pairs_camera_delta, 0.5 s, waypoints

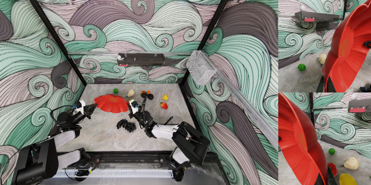R -77 85 679, -65 -61 46, 76 -50 40, 6. L -313 89 676, 69 -59 42, 72 55 -42, 5. Camera 799, 0 -65 -76

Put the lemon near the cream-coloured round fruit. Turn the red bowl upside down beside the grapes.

R: position x=-1 y=+2 z=-4 rotation rx=+2.2 ry=-0.4 rz=-1.6 grip=-6 | L: position x=-2 y=-5 z=-2 rotation rx=+1.6 ry=-1.0 rz=-0.5 grip=-5
